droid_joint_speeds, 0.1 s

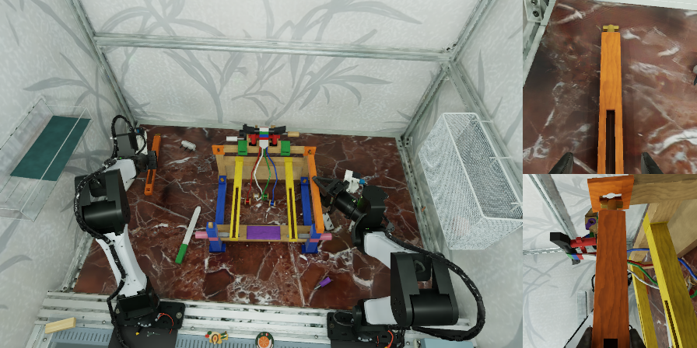R joints 4 81 29 45 -43 90, 360 -160 197, 66 74 -9, -13 0 -99, 24. L joints 17 118 78 -4 6 6, 523 437 58, 70 10 -71, 14 -99 0, 48. Camera -155 -23 967, 57 3 -82, 6 -100 0

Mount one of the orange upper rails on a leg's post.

[-0.01, -0.02, 0.01, -0.01, -0.01, 0.00, 1.00, 0.00, 0.00, 0.00, 0.00, 0.00, 0.00, 0.47]
